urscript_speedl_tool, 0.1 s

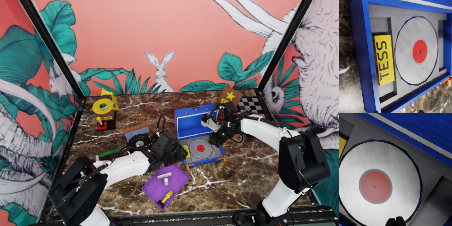R 190 751 429, -37 92 12, 72 20 66, 0. L 51 742 359, 58 72 38, 75 -65 9, 36. Camera 827, -1 78 63, 100 1 0

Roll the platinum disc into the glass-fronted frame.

speedl(in_tool([0.000, 0.000, 0.000, 0.00, 0.00, 0.00]), a=5) # right
rq_move(255) # right
speedl(in_tool([-0.027, -0.001, 0.039, -0.09, -0.03, -0.20]), a=5) # left
rq_move(159) # left
